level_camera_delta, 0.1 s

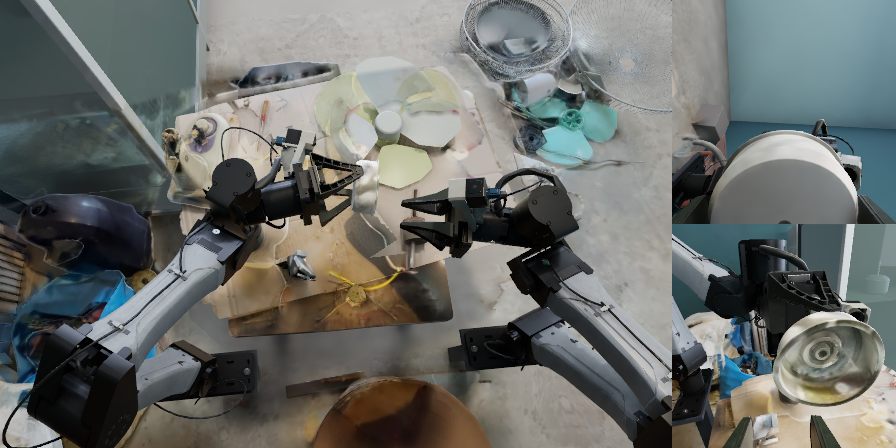R 101 622 227, -99 -1 13, 13 4 99, 34. L 18 618 276, 97 4 24, 3 -100 4, 81. Camera 894, -1 95 32, 100 2 0

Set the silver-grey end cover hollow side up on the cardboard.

R494500501500499501499 L500505500499499500460
